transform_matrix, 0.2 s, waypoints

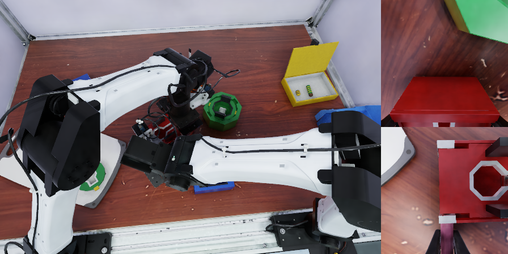R 199 73 43, 39 23 -89, 53 -85 1, 13. L 315 13 34, 4 3 -100, -84 -54 -5, 84. Camera 10 11 617, 44 -5 -90, -9 -100 0
right matrix: 0.750 0.533 0.391 0.199 0.481 -0.846 0.231 0.073 0.454 0.015 -0.891 0.043; gripper: 0.013
left matrix: 0.545 -0.838 0.039 0.315 -0.838 -0.544 0.025 0.013 0.000 -0.046 -0.999 0.034; gripper: 0.084

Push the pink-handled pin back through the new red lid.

right matrix: 0.768 0.534 0.352 0.189 0.491 -0.845 0.211 0.066 0.411 0.011 -0.912 0.037; gripper: 0.000
left matrix: 0.527 -0.850 0.006 0.305 -0.850 -0.527 -0.002 0.005 0.005 -0.004 -1.000 0.033; gripper: 0.080
